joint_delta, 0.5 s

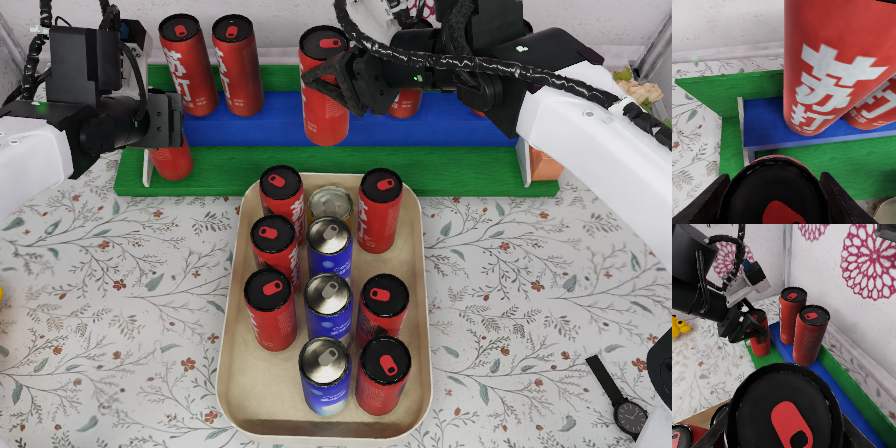R joints 25 110 102 -21 -34 -17, 451 13 290, 43 81 -41, 88 -47 0, 55. L joints -6 105 76 -15 0 0, 504 251 150, 73 -7 -68, -10 -100 0, 66. Camera -5 8 700, 52 -1 -86, 0 -100 1

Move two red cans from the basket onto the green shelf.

R572594581554623576459 L488434575329525522499
